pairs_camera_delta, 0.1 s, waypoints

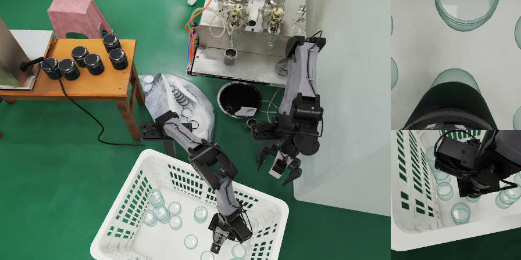R 257 153 882, -41 84 37, -82 -51 27, 89. L 108 433 1107, -11 65 75, -91 -38 19, 64. Camera 1302, 0 -46 -89

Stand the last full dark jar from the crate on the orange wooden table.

R: position x=+0 y=+0 z=+0 rotation rx=+0.0 ry=+0.4 rz=+0.5 grip=+1 | L: position x=+0 y=+0 z=+2 rotation rx=+0.4 ry=+0.0 rz=+0.2 grip=-11
